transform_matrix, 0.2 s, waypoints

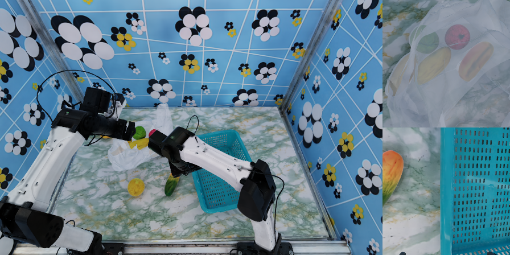R 257 -34 178, 26 -19 -95, 23 -94 25, 59. L 363 216 287, 55 -14 -82, -25 -97 -1, 94. Camera -117 -46 879, 63 1 -77, 0 -100 -1
right matrix: 0.940 0.226 0.257 0.257 0.278 -0.941 -0.191 -0.034 0.199 0.251 -0.947 0.178; gripper: 0.059
left matrix: 0.796 -0.253 0.550 0.363 -0.214 -0.967 -0.136 0.216 0.567 -0.009 -0.824 0.287; gripper: 0.094

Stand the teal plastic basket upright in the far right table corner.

right matrix: 0.940 0.228 0.255 0.267 0.282 -0.939 -0.199 -0.044 0.195 0.259 -0.946 0.138; gripper: 0.058
left matrix: 0.796 -0.249 0.552 0.393 -0.209 -0.968 -0.135 0.256 0.568 -0.008 -0.823 0.247
